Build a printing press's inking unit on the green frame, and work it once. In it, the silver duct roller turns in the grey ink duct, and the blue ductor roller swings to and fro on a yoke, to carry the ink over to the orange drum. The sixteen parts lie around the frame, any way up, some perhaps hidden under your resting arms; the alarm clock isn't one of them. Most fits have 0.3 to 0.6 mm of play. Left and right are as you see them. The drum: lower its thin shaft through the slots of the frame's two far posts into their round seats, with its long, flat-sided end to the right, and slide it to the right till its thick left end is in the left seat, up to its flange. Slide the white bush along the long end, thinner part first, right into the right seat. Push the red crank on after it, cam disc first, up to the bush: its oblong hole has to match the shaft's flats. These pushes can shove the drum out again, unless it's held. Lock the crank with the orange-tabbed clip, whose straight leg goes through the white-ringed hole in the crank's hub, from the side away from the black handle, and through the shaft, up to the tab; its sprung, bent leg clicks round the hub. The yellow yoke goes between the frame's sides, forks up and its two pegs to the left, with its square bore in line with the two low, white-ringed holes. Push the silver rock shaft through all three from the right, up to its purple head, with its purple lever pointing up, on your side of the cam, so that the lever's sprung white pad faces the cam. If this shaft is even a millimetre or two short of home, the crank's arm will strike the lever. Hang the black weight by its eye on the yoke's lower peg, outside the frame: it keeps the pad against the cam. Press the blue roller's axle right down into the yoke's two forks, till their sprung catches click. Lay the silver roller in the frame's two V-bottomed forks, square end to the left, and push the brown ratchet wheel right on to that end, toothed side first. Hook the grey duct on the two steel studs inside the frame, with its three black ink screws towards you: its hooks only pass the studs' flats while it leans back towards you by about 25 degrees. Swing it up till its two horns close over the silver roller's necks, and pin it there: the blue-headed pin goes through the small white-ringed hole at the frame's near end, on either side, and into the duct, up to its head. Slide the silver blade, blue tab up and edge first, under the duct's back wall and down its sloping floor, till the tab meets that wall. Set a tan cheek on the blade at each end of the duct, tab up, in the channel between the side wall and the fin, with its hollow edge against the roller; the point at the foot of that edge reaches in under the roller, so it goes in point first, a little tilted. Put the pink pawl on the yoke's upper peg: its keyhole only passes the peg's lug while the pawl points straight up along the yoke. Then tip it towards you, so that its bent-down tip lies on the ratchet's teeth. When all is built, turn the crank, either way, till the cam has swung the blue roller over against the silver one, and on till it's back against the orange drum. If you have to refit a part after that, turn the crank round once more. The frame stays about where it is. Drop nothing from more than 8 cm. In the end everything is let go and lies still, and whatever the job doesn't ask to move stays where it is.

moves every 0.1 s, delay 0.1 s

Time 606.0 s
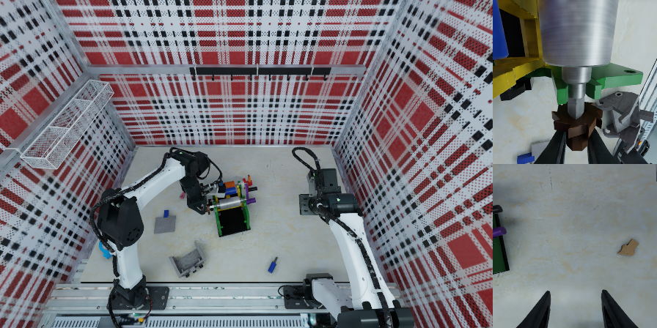C550 R555673344500588548600500500050 L457692347520595477524472407020

L505495504505501496490
L505495504505501497490
L505495504504501497490
L505495504504501497490
L505495504505501497490
L505495504505501497490
L505495504505501497490
L503495504505501497490
L500495503505501497490
L497495503504500497490
L495496502504500497490
L493496501503501497490
L491496501503501498490
L492496501
